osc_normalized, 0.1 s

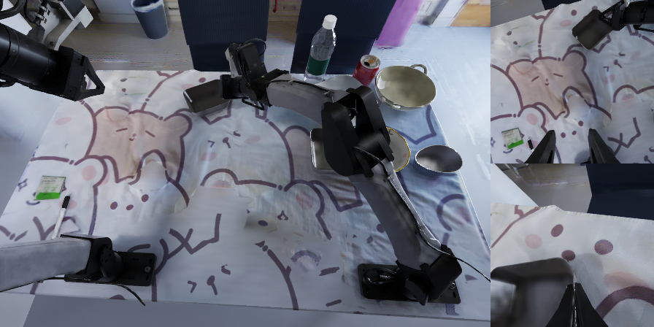R 537 114 40, 56 57 -60, 41 -82 -39, 3. L 270 299 310, 46 -12 -88, -27 -96 -1, 34. Camera -32 5 617, 46 5 -89, 5 -100 -3

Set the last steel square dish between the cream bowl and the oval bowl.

[0.000, 0.001, 0.064, 0.002, 0.011, 0.001, 1.00, 0.000, 0.000, 0.000, 0.000, 0.000, 0.000, 0.27]
